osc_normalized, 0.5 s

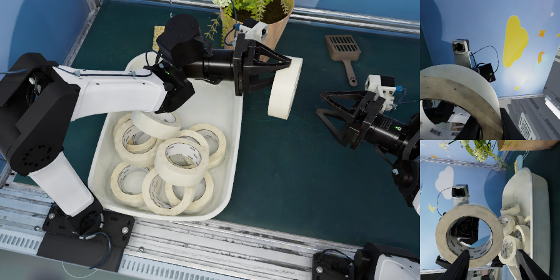R 266 -155 244, 44 89 -12, 2 -15 -99, 51. L 279 -62 316, 1 -99 12, 3 12 99, 22. Camera -117 -1 746, 47 9 -88, 19 -98 0

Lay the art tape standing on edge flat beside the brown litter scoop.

[0.036, 0.259, -0.062, 0.037, -0.001, 0.006, -0.09, 0.000, 0.001, 0.000, 0.000, 0.000, 0.000, 1.00]
